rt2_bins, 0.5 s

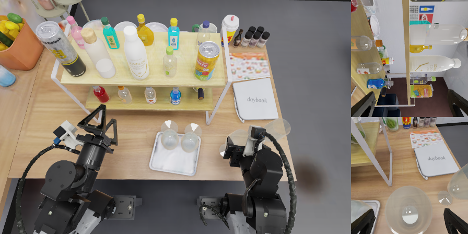R 214 -251 210, 83 -8 -56, -10 -99 -1, 90. L 242 162 344, 98 -22 -1, 1 0 100, 93. Camera 46 -16 828, 38 -1 -93, 1 -100 2

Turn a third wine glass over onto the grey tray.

0 132 128 93 127 129 130 8 128 128 128 128 128 128 0
